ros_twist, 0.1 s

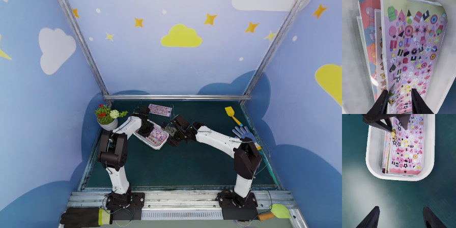R 306 57 132, 28 44 -85, 85 -53 0, 60. L 387 205 68, 22 -15 -96, 81 -53 26, 33. Camera -123 65 893, 64 -1 -77, 0 -100 1

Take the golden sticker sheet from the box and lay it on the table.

right_twist: {linear: {x: 0.000, y: 0.000, z: 0.000}, angular: {x: 0.00, y: 0.00, z: 0.00}}
right_gripper: {position: 0.060}
left_twist: {linear: {x: 0.000, y: 0.000, z: 0.000}, angular: {x: 0.00, y: 0.00, z: 0.00}}
left_gripper: {position: 0.032}
